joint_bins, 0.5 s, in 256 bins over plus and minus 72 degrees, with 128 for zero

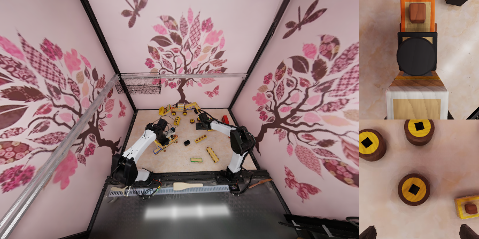R joints 24 107 75 -30 14 22, 422 -164 76, 50 -4 -86, -4 -100 3, 87. L joints -23 78 65 -63 8 28, 241 171 140, 15 -22 -97, -80 -61 1, 31. Camera -140 80 871, 64 -3 -77, -4 -100 0

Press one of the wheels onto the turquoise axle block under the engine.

128 128 127 129 128 127 241 128 128 128 128 128 128 0
